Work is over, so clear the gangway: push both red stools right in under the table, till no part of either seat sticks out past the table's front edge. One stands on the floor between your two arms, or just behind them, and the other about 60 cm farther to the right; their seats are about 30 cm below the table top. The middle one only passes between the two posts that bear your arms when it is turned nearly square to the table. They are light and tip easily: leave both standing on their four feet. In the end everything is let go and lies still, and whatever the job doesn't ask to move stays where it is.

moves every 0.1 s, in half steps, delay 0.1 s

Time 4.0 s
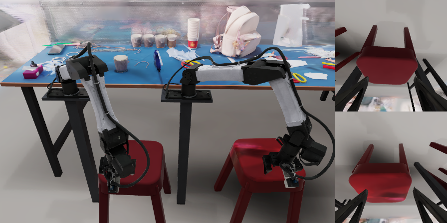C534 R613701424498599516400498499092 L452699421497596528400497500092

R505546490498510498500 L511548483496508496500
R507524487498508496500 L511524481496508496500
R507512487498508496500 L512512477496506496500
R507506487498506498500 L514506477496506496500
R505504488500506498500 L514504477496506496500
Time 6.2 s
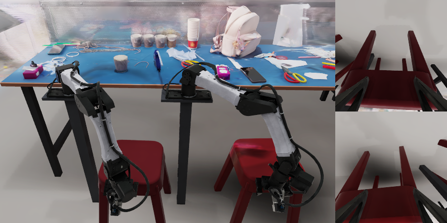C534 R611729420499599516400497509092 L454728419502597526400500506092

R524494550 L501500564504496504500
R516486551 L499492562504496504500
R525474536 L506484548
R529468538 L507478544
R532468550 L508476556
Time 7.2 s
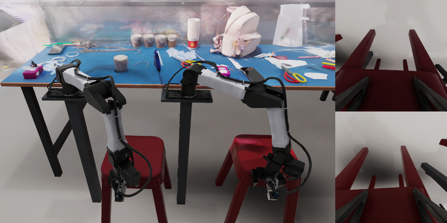C534 R612733437497599513400497507092 L454731437502597522400501505092

R536472630510500495500 L498480637508496503500
R533474638516498497500 L495480641510496503500
R529474640524496496500 L495480641510498503500
R529474642530496496500 L494478637510500503500
R529474644536496493500 L496476635520500504500
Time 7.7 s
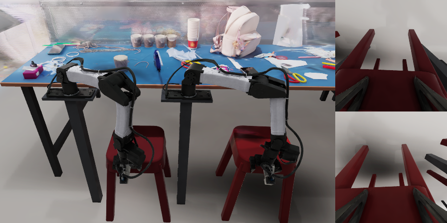C534 R616732458498599517400496508092 L454731460501597523400501502092

R531472646538496493500 L498476633530502504500
R525474648542496493500 L500478632538502501500
R522476651544496495500 L495480639542502501500
R518478655548494496500 L489482645548502502500
R510482658550494498500 L476484652555502506500
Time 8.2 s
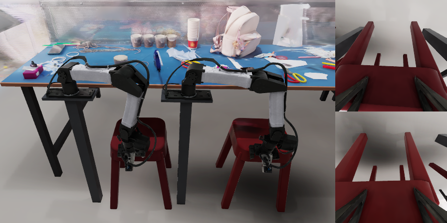C534 R621731481501594535400498507092 L457729482502593536400502501092

R508486660554492498500 L470484657559500506500
R503488664556494498500 L474484654561500505500
R500486660556494498500 L480480654563500505500
R498482661556492500500 L483476650561500505500
R497478639548492502500 L484474636557498506500
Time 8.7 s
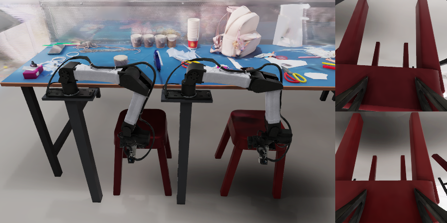C534 R624731504503582557400500506092 L456730507503579561400503502092

R493478619542492503500 L485472619553500508500
R491480595534494501500 L485472593543500509500
R492482579530494502500 L484474575535500511500
R489482545518494503500 L484476557527498510500
R491482515508494501500 L486478547523498508500
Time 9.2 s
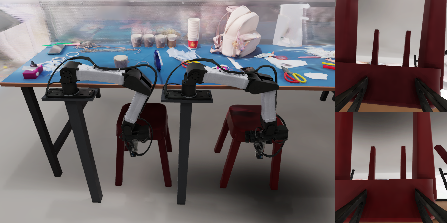C534 R625730518503571570400499505092 L456729524504563577400503503092

R490474471494492500500 L485480519513496507500
R493464434484492499500 L485482493505496508500
R505444405473494494500 L490472453492496505500
R534420389465494485500 L502462420482496495500
R545406402465490483500 L520444398471494486500
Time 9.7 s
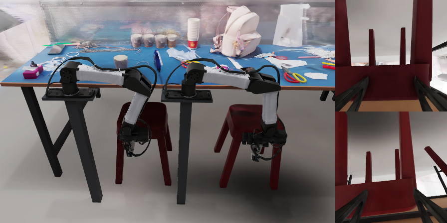C534 R618729510496575566401491505092 L451728522499561579400492504092

R542410419467488484500 L526434392464488481500
R526438450475490488500 L519432406465484483500
R512464473485490491500 L508436419465484487500
R503478488492492495500 L498458450475486492500
R508478493494494494500 L494476472484488495500
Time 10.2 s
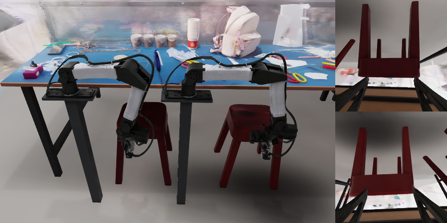C534 R623719498499584555400496504092 L455717504502574567400498505092

R508478493496494494500 L489486489492490499500
R510476495496494494500 L492484495494492500500
R516476497498496494500 L494484496496494498500
R518478497498498494500 L496482496496494498500
R512486499 L502486498
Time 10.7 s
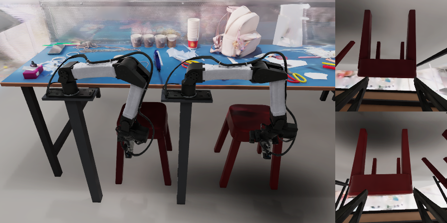C534 R624717497500585553400498502092 L454716502500577563400499502092

L502490498
R494504502 L502496500
R492504503
R494504502
R496502502
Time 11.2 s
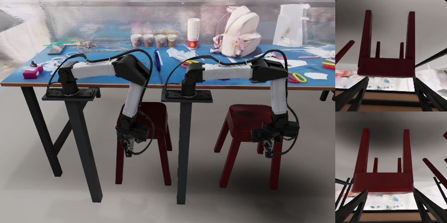C534 R624716497500585553400499502092 L454715502500578562400500501092

hold
hold
hold
hold
hold
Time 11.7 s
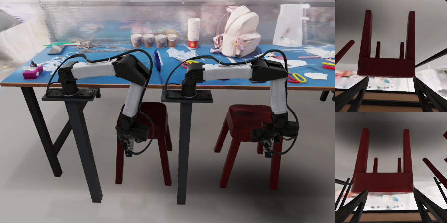C534 R624716497500585553400499502092 L454715502500578562400500501092

hold
hold
hold
hold
hold
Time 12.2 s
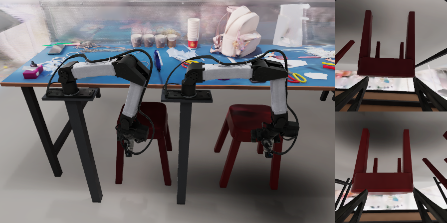C534 R624716497500585553400499502092 L454715502500578563400500501092

hold
hold
hold
hold
hold
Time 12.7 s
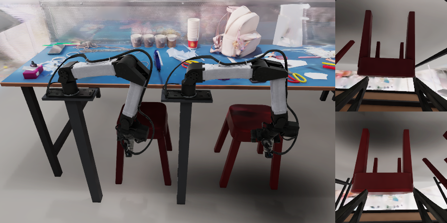C534 R624716497500585553400499502092 L454715502500578563400500501092

done
